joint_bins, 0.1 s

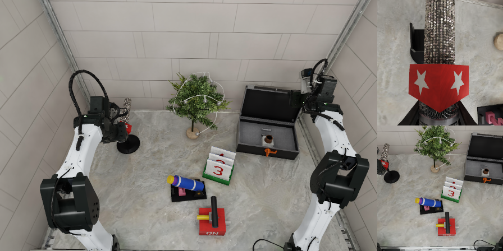R joints -14 115 109 -22 -13 -11, 587 -409 292, 89 0 -46, -5 100 -9, 55. L joints 7 96 87 -52 9 -3, 415 321 208, 49 -10 -86, 6 -99 15, 44. Camera -129 54 922, 65 -1 -76, 0 -100 1

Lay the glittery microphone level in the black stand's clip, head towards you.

127 137 141 126 128 130 149 128 129 125 132 129 129 81
